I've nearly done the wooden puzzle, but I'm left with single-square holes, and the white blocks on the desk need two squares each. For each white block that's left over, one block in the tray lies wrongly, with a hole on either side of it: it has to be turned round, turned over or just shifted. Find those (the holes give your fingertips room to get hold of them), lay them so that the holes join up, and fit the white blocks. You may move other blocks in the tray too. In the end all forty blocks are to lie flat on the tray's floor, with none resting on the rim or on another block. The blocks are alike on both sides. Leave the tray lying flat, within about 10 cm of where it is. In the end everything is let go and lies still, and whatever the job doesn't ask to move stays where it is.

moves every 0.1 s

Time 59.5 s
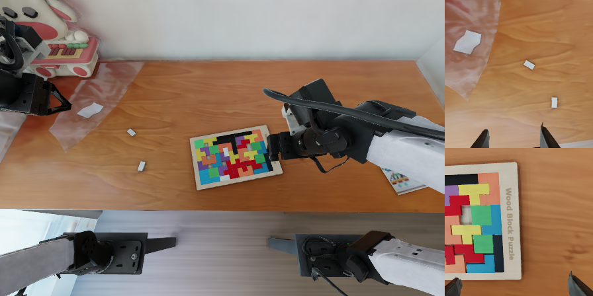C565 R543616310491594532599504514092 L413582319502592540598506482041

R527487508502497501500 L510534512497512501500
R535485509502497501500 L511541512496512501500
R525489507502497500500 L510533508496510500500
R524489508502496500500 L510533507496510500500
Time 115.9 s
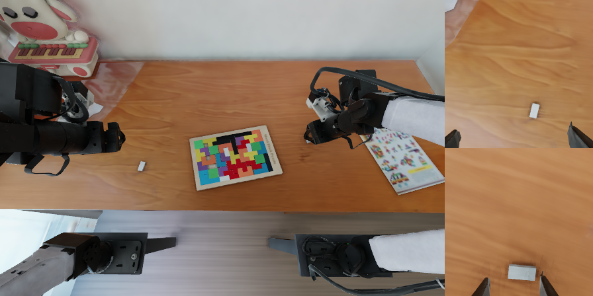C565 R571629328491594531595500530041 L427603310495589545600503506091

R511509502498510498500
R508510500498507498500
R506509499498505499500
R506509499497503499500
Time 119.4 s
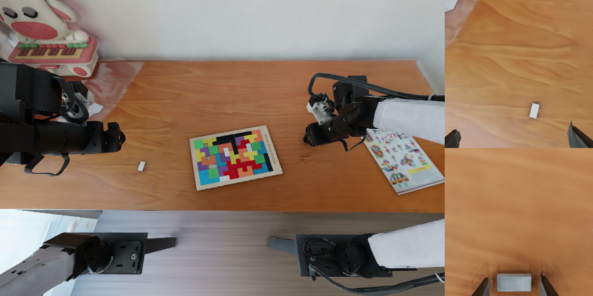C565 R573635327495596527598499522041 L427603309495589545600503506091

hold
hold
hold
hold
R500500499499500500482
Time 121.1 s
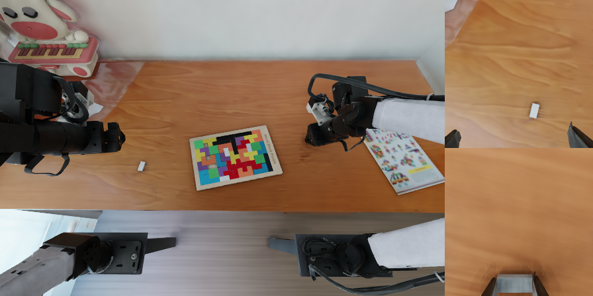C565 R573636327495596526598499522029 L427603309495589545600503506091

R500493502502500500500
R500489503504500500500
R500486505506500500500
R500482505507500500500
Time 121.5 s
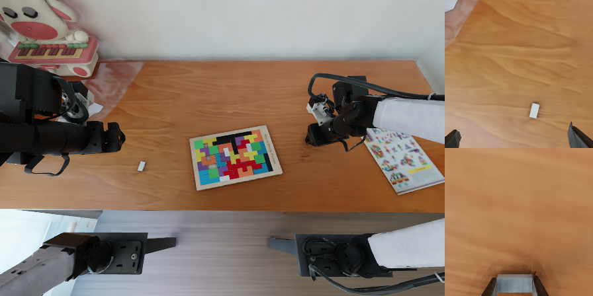C565 R573635327495596526598499522029 L427603309495589545600503506091

R500479505508500500500
R485481499504500502500
R471484493500500504500
R463486492498500506500
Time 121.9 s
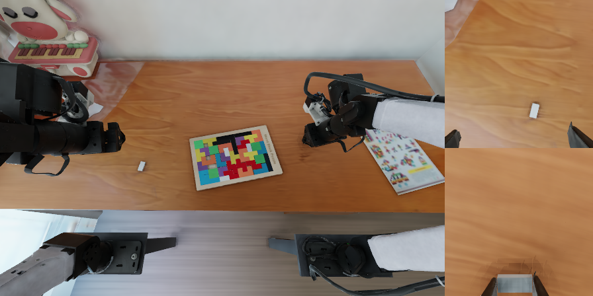C565 R567632324494597524597501524029 L427603309495589545600503506091

R461484496500502506500
R459482498501503506500
R458483497500503505500
R458484497500504505500
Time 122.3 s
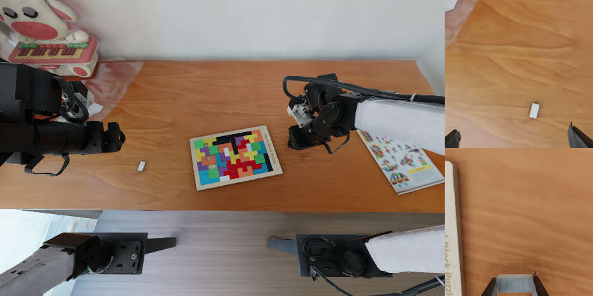C565 R554630320491598519597504525029 L427603309495589545600503506091

R458486497501504505500
R458490495500505504500
R458492493498505504500
R458494494498505503500
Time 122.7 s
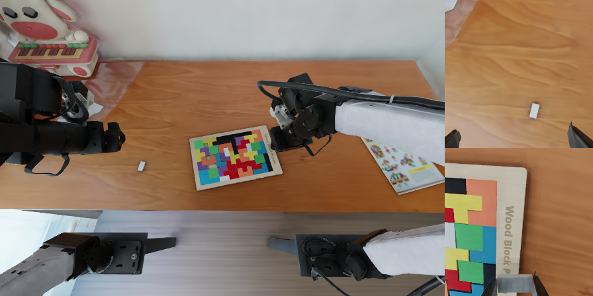C565 R540628317488598517597508524029 L427603309495589545600503506091

R460497494498505502500
R460498493497504502500
R460498493497505501500
R460498494498505501500
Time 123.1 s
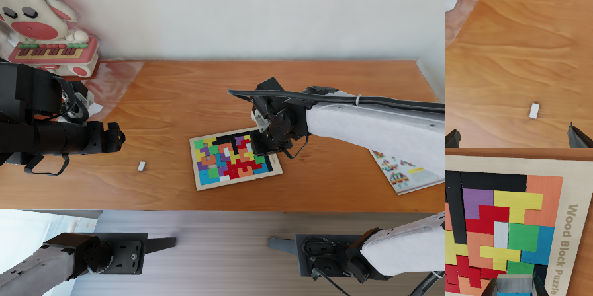C565 R526628313487598512597510523029 L427603309495589545600503506091

R459499493498505501500
R460499493497504501500
R460500493497504501500
R459500494497504501500
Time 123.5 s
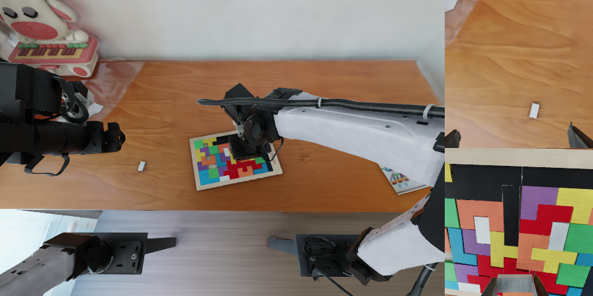C565 R512628309488599508597510522029 L427603309495589545600503505091

R459501493497504500500
R461501493497504500500
R472501496498504501500
R477501498499504501500
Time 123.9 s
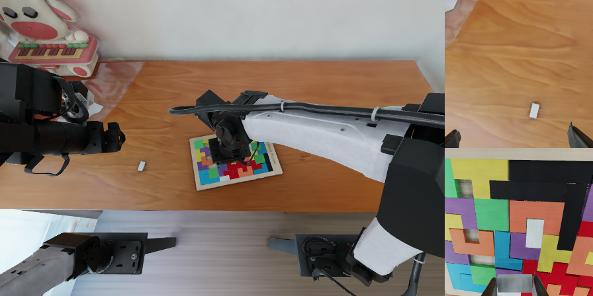C565 R501629306489599505598510520029 L427603309495589545600503505091

R480501499498503500500
R479502498498502500500
R481503498
R485502498498502501500
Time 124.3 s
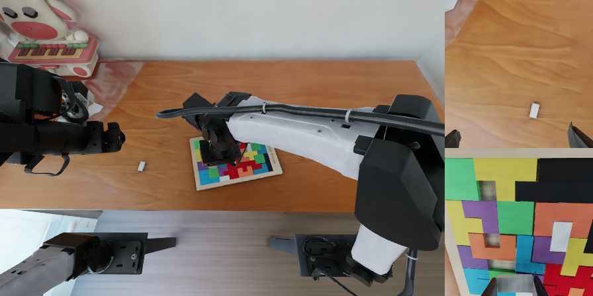C565 R495630305491600503598509518029 L427603309495589545600503505091

R488501499
R488501499
R488501498498501501500
R487501497
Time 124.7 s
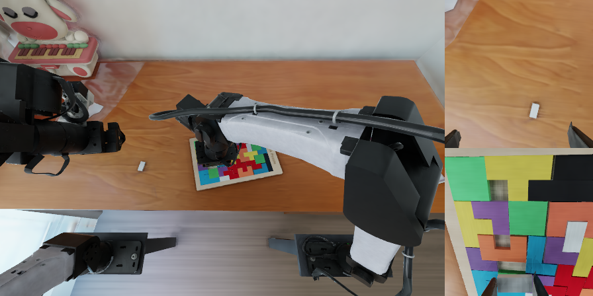C565 R492631304492600502598508517029 L427603309495589545600503505091

R488501499
R491501499
R494500499
R495500500
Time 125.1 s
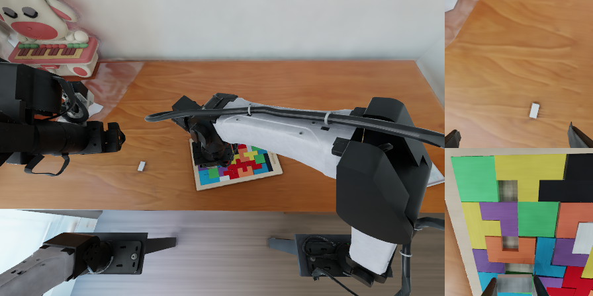C565 R491631304492600502598508517029 L427603309495589545600503505091

R496500500
R496500500
R496500500
R497500500
R498500500
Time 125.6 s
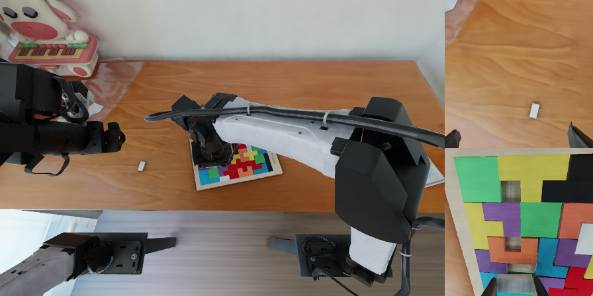C565 R490631304491600501598509516029 L427603309495589545600503505091

hold
hold
hold
R500502499499501498500
R501505498499502497500
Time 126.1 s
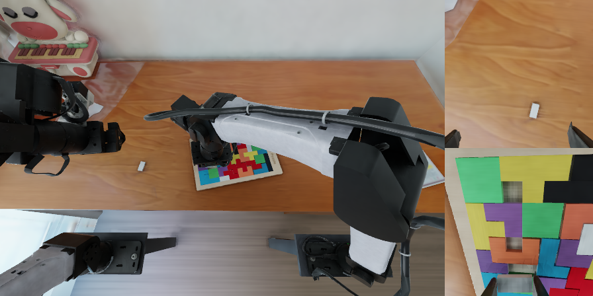C565 R490631304492600500598508516029 L427603309495589545600503505091

R501506498
R501506498499501498500
R502506499
R502507499
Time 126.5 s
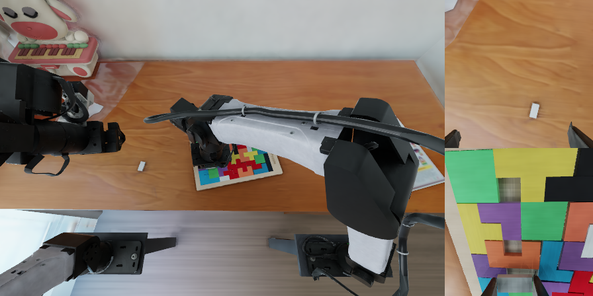C565 R490633303493600499599507515029 L427603309495589545600503505091

R502504499
R502503498
R502503498
R502503498
R502503499
R502503498
R502503498
R502503498
R503503499
R503503499
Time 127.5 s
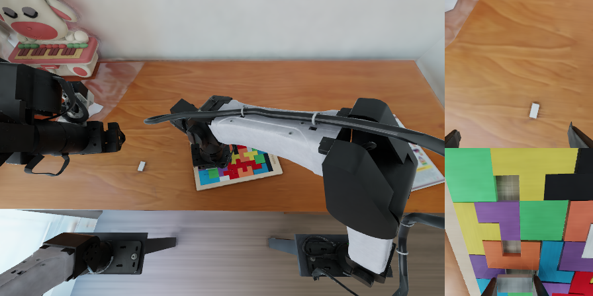C565 R490634303494600499599506515029 L427603309495589545600503505091

R502502499
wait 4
R502500503
R503500505
R505499507
R506499508
R505499508
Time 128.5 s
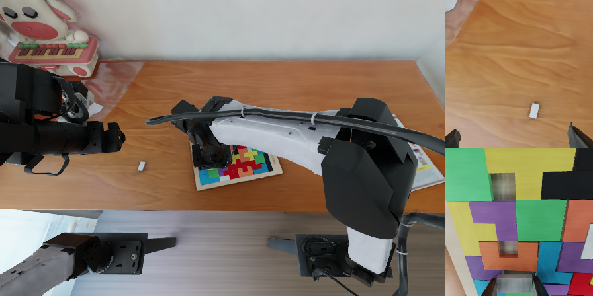C565 R491634303494600498599506515029 L427603309495589545600503505091

R505499507
R503499505
R503499505
R503499505
R503499504
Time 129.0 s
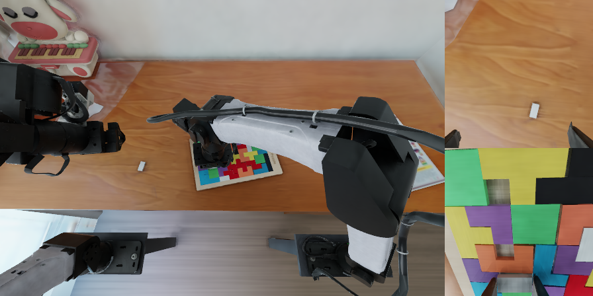C565 R491634304494600499599506515029 L427603309495589545600503505091

R502499504
R501499502
hold
hold
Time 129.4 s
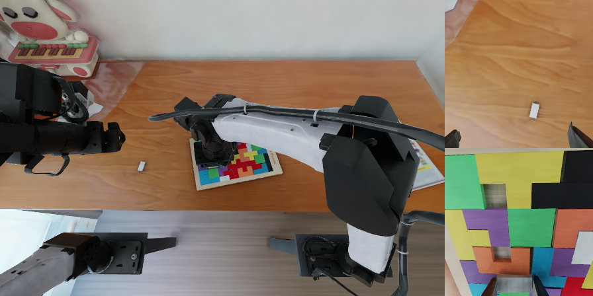C565 R492634304494600499599506515029 L427603309495589545600503505091

hold
R500499501500501499514
R500499501500501500512
R498499502500501500506
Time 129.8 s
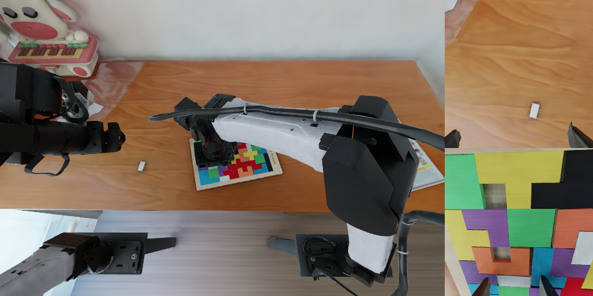C565 R492634304494600499599506515041 L427603309495589545600503505091

R499499501
R498499502
hold
R499497501501501501500
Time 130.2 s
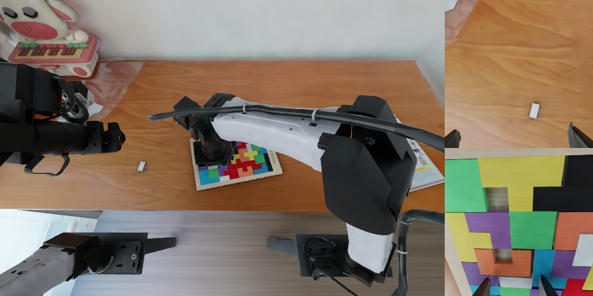C565 R492634305494600499599506515041 L427603309495589545600503505091

R499494500
R500491500502500502500
R499488501502500502500
R499484500503500503500
R499480501503501504500
R499480501503501504500
R499481501503501504500
R499483501503500503500
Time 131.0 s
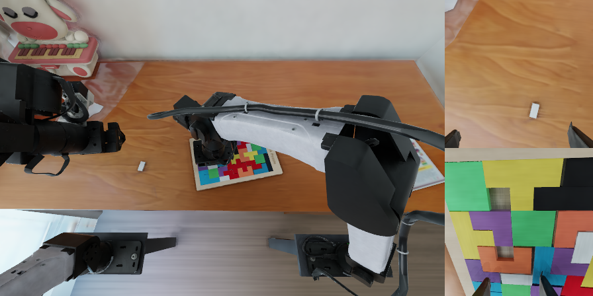C565 R491633305493600499599507515041 L427603309495589545600503505091

R500484500503500503500
R499484500503500503500
R500484500503501503500
R501488499
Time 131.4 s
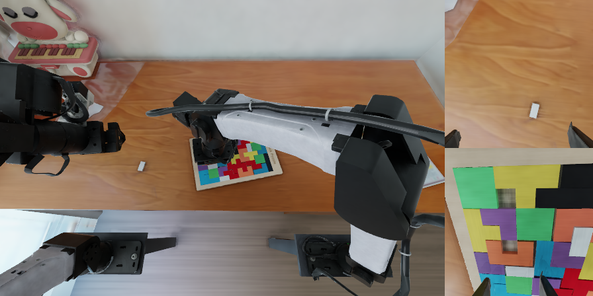C565 R491630305490600501598509515041 L427603309495589545600503505091

R502495498
R503502498
R502504498
R501503499
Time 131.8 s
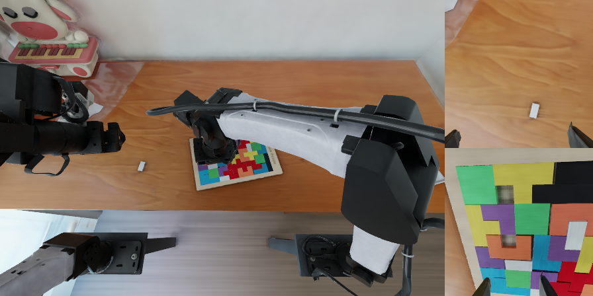C565 R491629305490600502599509515041 L427603309495589545600503505091

hold
hold
hold
R512493502501500501540 L505502501500505500460
R525485503503500503540 L509504501499511501460
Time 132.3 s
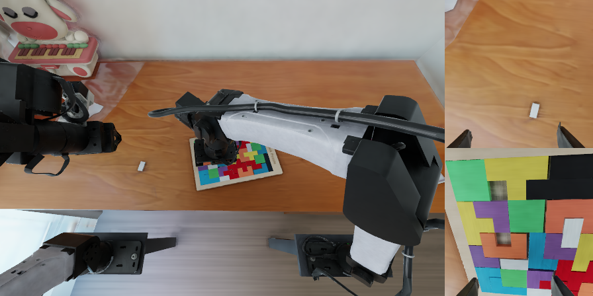C565 R494629304492600501599508514071 L427603309496589545600503504062

R532476507505500506530 L513506502499515501465
R534472511507499507512 L518508503498518501484
R535475510507498506506 L521511502498519501492
R537482507506497504500 L523512502498520501500
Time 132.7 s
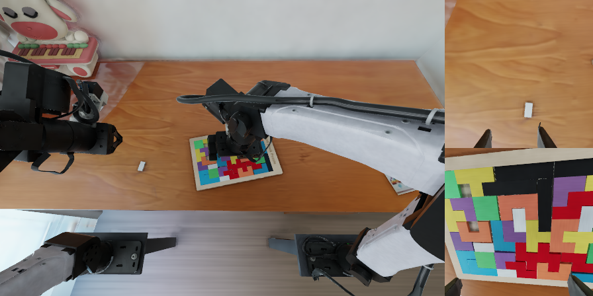C565 R507621307486599508598513511092 L432604310502590544599504488037

R538485507505496503500 L525513502498520501500
R538486508505496502500 L526517500497520501500
R537486509506496502500 L528518500497520501500
R537487508506496502500 L529519499497519501500
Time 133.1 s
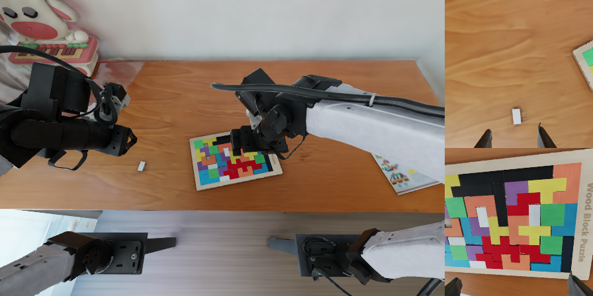C565 R521617309484598513598514511092 L441607312510590542595504468037

R538487508506496502500 L530519500498519501500
R538487508506495502500 L530520499498519502500
R538488507506495502500 L531520499498519502500
R537489506505495502500 L532521499497519501500
